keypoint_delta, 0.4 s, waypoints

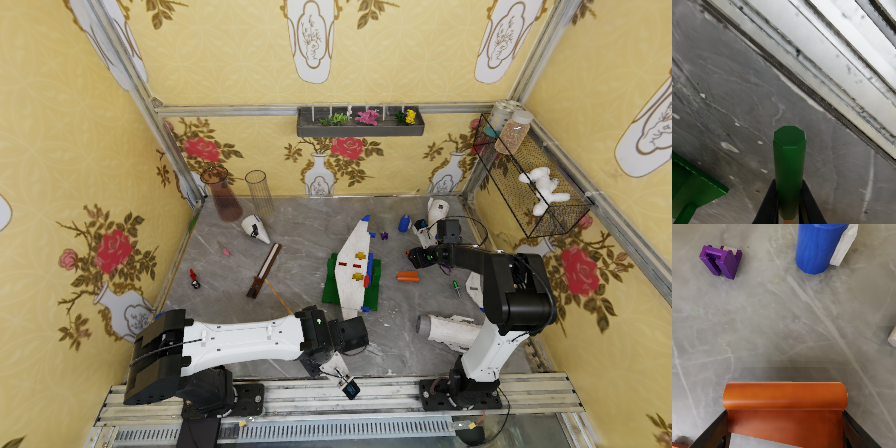R 290 805 534, -21 82 54, 93 0 36, 70. L -33 752 189, 2 99 12, -76 10 -65, 13. Camera 849, 0 77 64, 100 0 0

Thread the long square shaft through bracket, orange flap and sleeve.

R500500500504500502496500498 L536468451534496524518495499
